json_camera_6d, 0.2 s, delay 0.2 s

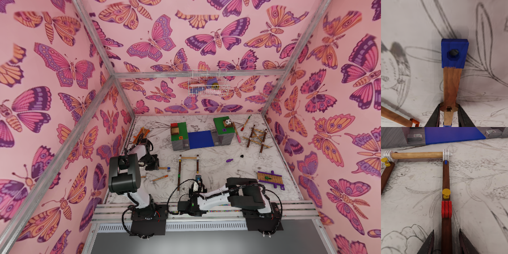R 44 340 838, 3 -35 94, 100 2 -3, 29. L -220 270 912, 26 62 74, 2 -77 63, 20. Camera 886, -1 -64 -77
{"right": {"position": [0.044, 0.340, 0.838], "rotation": [0.011, -0.937, -0.348, 0.999, 0.022, -0.027], "gripper": 0.029}, "left": {"position": [-0.220, 0.270, 0.912], "rotation": [-0.964, 0.152, 0.217, 0.021, -0.773, 0.634], "gripper": 0.020}}

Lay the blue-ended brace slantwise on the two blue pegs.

{"right": {"position": [0.044, 0.340, 0.838], "rotation": [0.012, -0.937, -0.348, 0.999, 0.023, -0.027], "gripper": 0.031}, "left": {"position": [-0.222, 0.244, 0.880], "rotation": [-0.966, 0.147, 0.212, 0.021, -0.774, 0.632], "gripper": 0.000}}
